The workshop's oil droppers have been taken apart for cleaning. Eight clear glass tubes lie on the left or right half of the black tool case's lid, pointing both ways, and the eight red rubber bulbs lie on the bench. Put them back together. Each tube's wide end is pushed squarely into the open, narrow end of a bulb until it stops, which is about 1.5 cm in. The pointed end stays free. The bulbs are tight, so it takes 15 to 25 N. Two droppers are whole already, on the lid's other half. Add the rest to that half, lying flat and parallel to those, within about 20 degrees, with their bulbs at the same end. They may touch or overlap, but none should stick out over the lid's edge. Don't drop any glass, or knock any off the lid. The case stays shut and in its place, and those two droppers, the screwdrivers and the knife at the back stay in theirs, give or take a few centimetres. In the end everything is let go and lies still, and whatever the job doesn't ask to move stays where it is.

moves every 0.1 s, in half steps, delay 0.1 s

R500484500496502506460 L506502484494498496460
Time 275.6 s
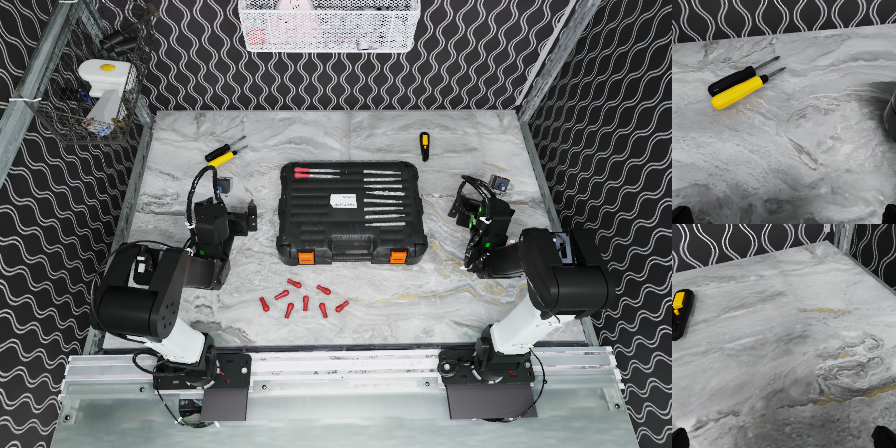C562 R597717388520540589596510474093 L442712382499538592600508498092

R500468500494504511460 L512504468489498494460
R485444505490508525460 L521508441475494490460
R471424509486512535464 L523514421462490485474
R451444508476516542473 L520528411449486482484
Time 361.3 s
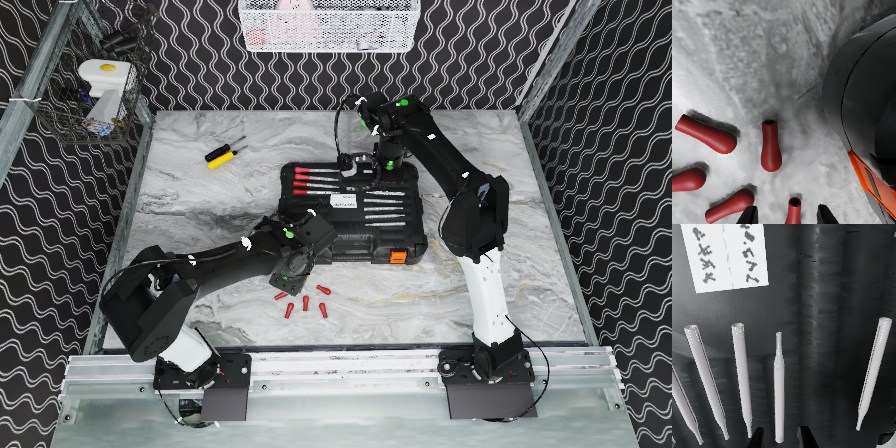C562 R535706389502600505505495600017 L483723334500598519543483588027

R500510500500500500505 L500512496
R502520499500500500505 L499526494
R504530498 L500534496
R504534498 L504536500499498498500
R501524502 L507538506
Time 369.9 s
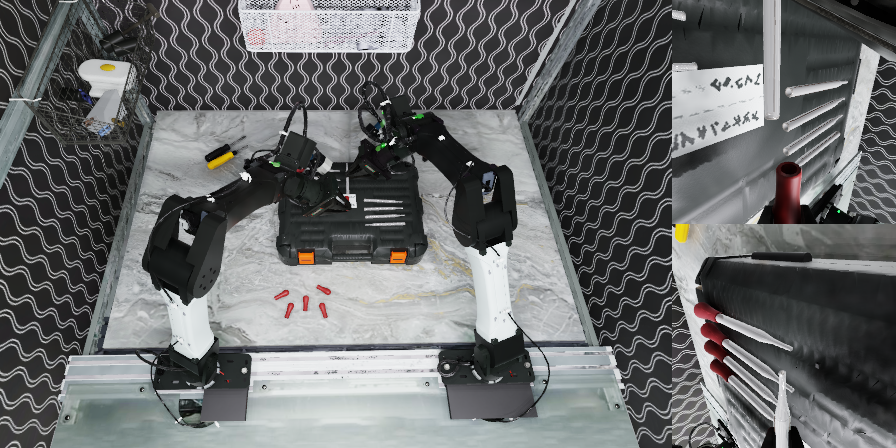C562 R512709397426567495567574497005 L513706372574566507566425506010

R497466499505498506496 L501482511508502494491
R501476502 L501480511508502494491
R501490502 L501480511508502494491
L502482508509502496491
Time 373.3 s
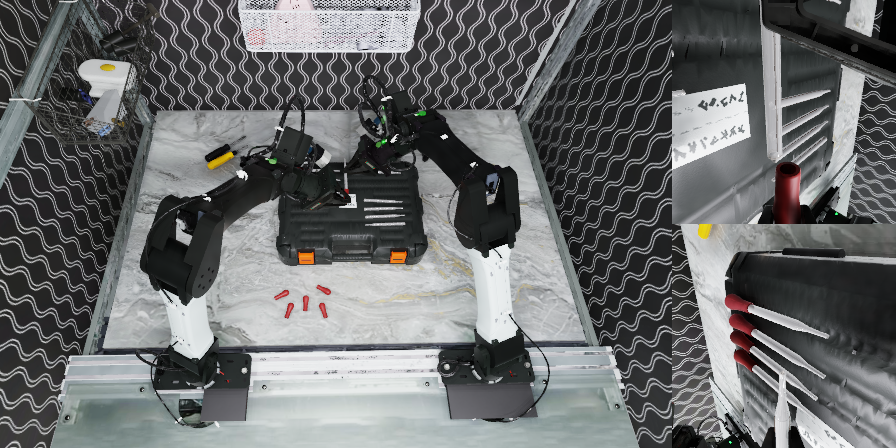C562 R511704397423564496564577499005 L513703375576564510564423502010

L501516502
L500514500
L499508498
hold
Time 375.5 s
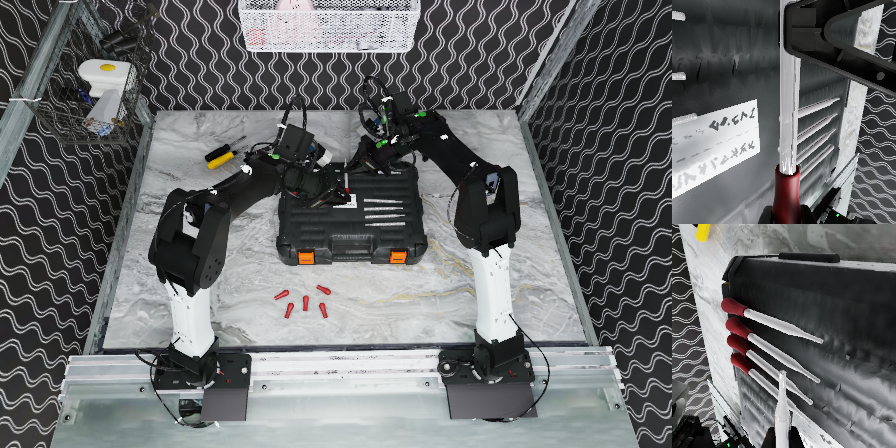C562 R511706397424564497564576499005 L513706378576565507565424504010

R500490480 L497490526511498499491
R499486478496500500496 L497486532513498499491
R498486477 L499486531513498499491
R499482478 L499482531514498498491
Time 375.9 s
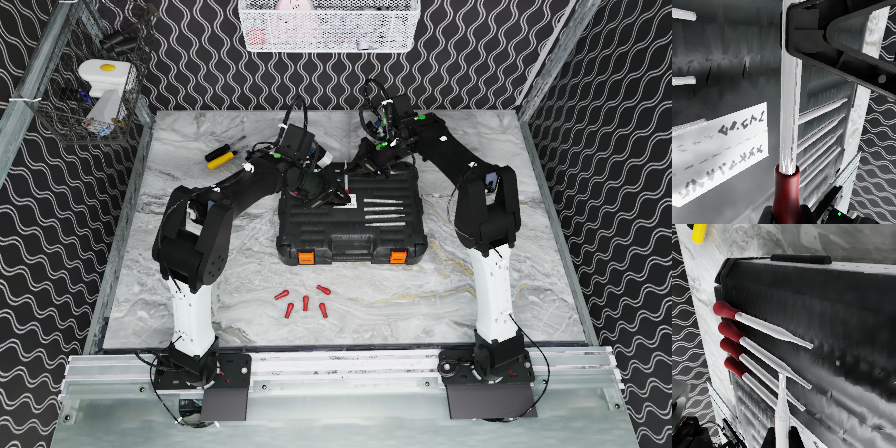C562 R511707397423564497564577498005 L513707378575565505565424505010

R498478477 L498478529514496498491
R500476476 L498478529516496497491
R500476476496496500496 L499478531516496497491
R498476477 L499478531516496497491
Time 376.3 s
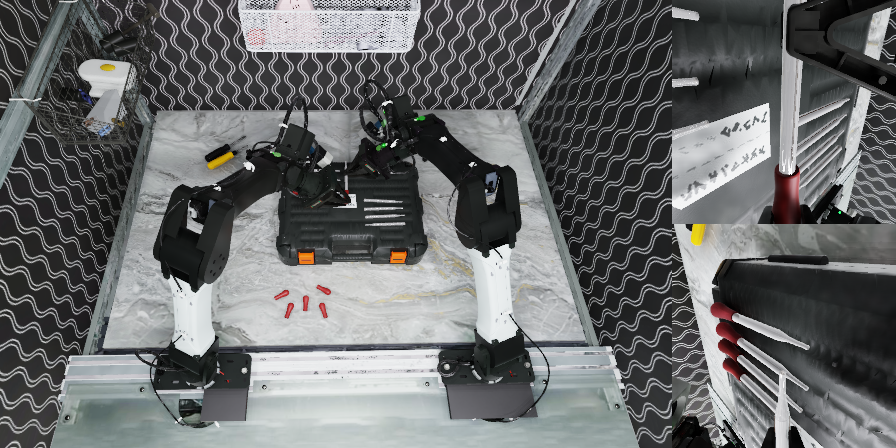C562 R512708397423564498564577498005 L513707378576565504565424505010

R496480478496496500496 L497480532517496499491
R496482478494496501496 L497482532517496499491
R494486478492496502496 L497486530515496499491
R493490477490496502496 L497488530513494500491
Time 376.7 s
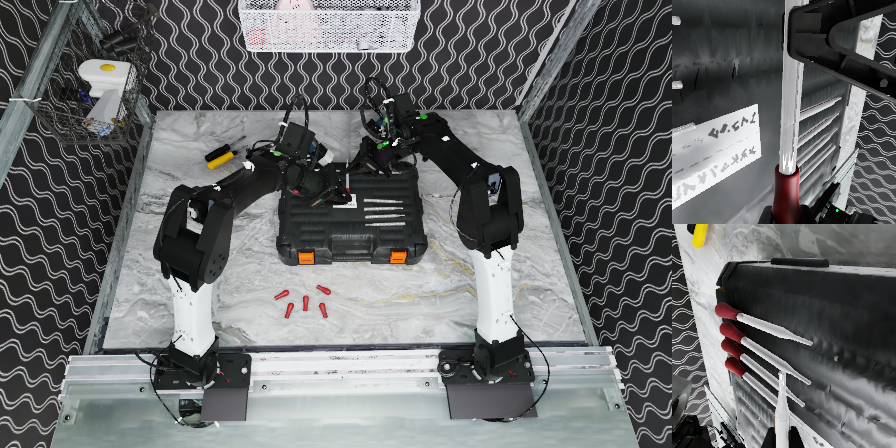C562 R512706398424565499565576499005 L514706378577564504564423503010

R493494477490496502496 L496490529513494500491
R493494475488496503496 L496492529512494501491
R491496476488496503496 L495492527512494501491
R491496476488496503496 L495492527512494501491
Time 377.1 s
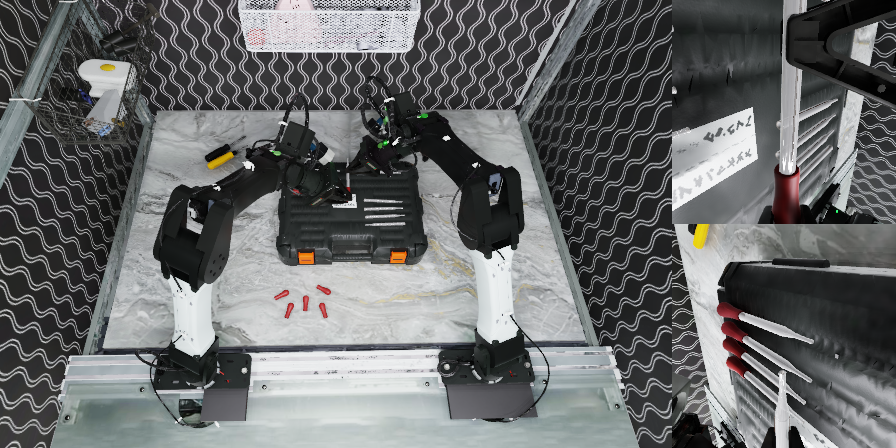C562 R513705398425566499566575499005 L514706379577564505564423502010

R492498477490496502496 L494494525512494501491
R492496477490496502496 L494494525512494501491
R492498477490496502496 L494494525510494502491
R492498477490496502496 L493496523510494502491
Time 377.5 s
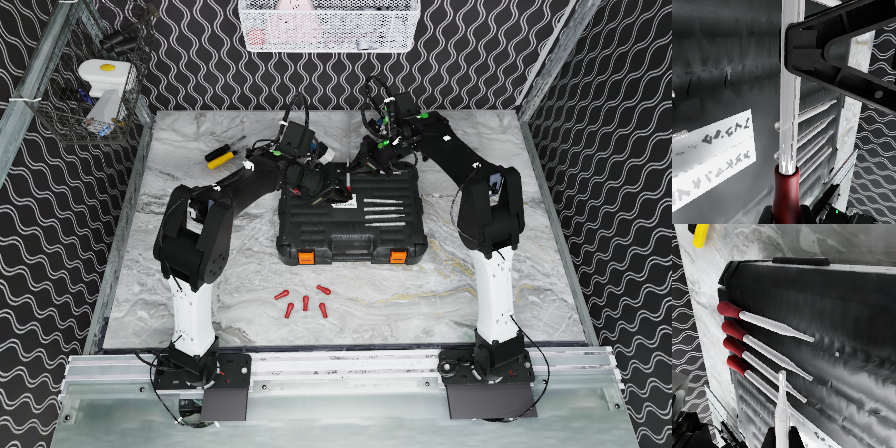C562 R513705397425566499566575499005 L514705379577563505563423502010

R491498480490496502496 L493496523510494502491
R491498480490496502496 L493496523510494502491
R491498480491496504496 L492496521508494503491
R491500480491496504496 L492496521508494503491
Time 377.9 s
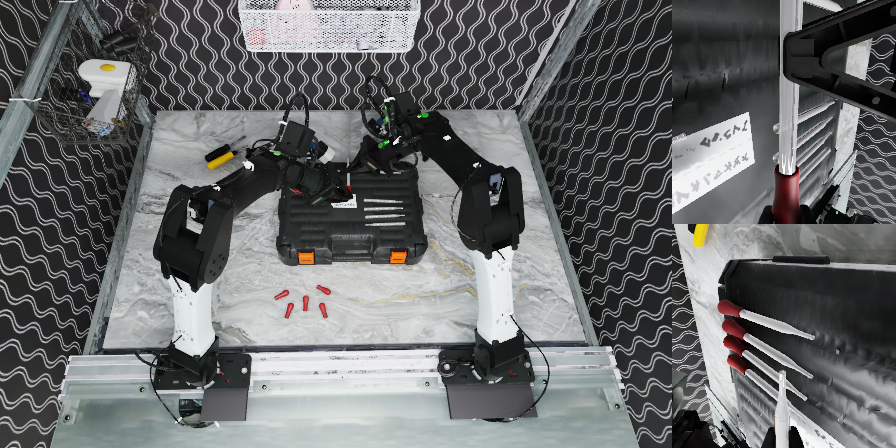C562 R513705397425566499566575499005 L514705379577563506563422501010

R491500480491496504496 L491498519508494503491
R491500480491496504496 L491498519508494503491
R492502482491496504496 L493498519506494504491
R492502482490496502496 L492498517506494504491
R492502482490496502496 L492498517506496504491
R492502482493496503496 L492498517506496504491
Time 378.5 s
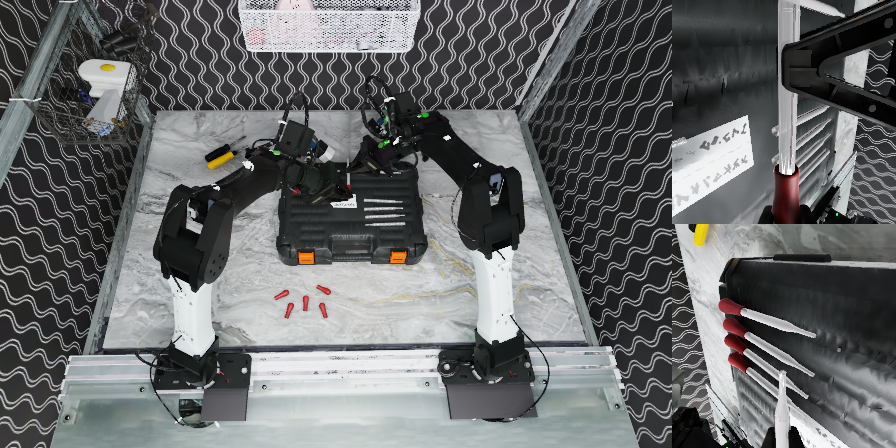C562 R513705397425566499566575499005 L514705380578563507563422501010

R492502482493496503496 L492500515506496504491
R492504482490496502496 L492500515506494504491
R492504482490496502496 L493502514504494505491
R492504482490496502496 L493502514504494505491
R492504482490496502496 L492502515506494504491
R492504482490496502496 L492502515504494505491
R492504482490496502496 L493502514504494505491
R492504482490496502496 L492502515504494505491
R492504482490496502496 L493502514504494505491
R491504491495496503514 L492502506502494504491
R490504502499496503512 L493502499497494504491
R490504502499496503509 L492502497497494504491
